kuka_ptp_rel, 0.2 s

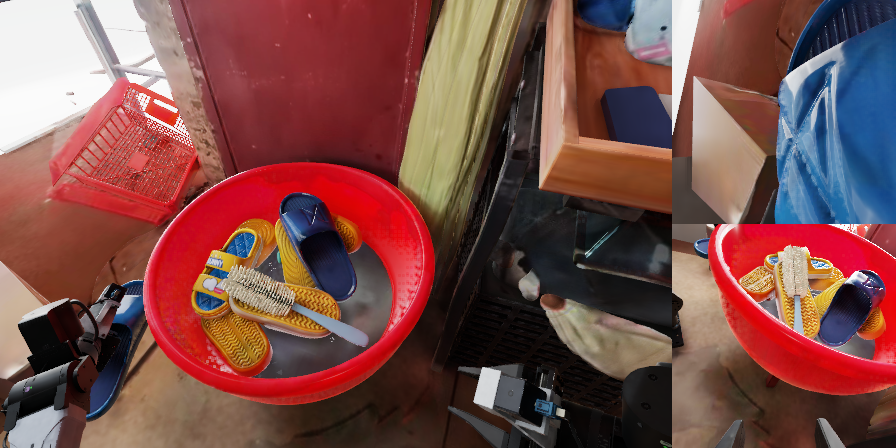R joints 49 49 102 -78 -7 -21, 94 -170 443, 50 75 -43, 87 -42 27, 43. L joints 25 58 59 -37 -13 50, 270 479 262, 61 54 -58, -5 -71 -71, 8. Camera -41 -33 874, 69 3 -72, 0 -100 -3

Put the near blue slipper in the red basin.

R: GRIP(43.1)
L: PTP_REL {A1 0.02, A2 0.48, A3 -1.58, A4 -1.03, A5 -0.45, A6 0.16}
L: GRIP(0.0)
